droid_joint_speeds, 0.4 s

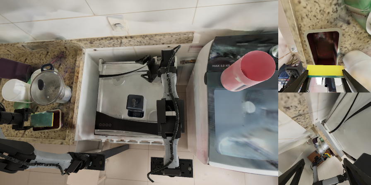R joints 2 133 95 -20 -62 66, 507 -65 94, 22 89 -40, -58 -21 -79, 92. L joints 55 111 95 -77 3 -40, 211 515 128, 1 -7 -100, 100 8 1, 68. Camera 172 -212 937, 23 17 -96, 3 -99 -16

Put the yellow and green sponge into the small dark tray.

[0.00, 0.00, 0.00, 0.00, 0.00, 0.00, 0.01, 0.01, 0.17, 0.16, -0.07, -0.01, -0.04, 0.34]
